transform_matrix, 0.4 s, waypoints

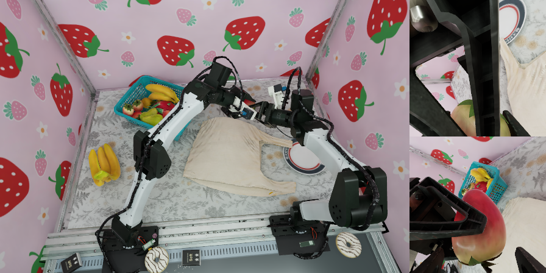R 355 -167 232, 55 77 -31, 24 -51 -83, 75. L 376 -163 236, 5 -82 -57, -47 48 -74, 54. Camera -164 27 900, 54 -2 -84, -8 -100 -2
right matrix: 0.798 0.242 0.552 0.355 -0.380 -0.509 0.772 -0.167 0.468 -0.826 -0.315 0.232; gripper: 0.075
left matrix: -0.881 -0.470 0.045 0.376 -0.300 0.484 -0.822 -0.163 0.365 -0.738 -0.567 0.236; gripper: 0.054

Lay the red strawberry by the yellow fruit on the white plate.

right matrix: 0.755 0.249 0.607 0.379 -0.431 -0.510 0.745 -0.155 0.495 -0.824 -0.277 0.234; gripper: 0.074
left matrix: -0.882 -0.470 0.046 0.376 -0.300 0.483 -0.822 -0.163 0.364 -0.739 -0.567 0.236; gripper: 0.048
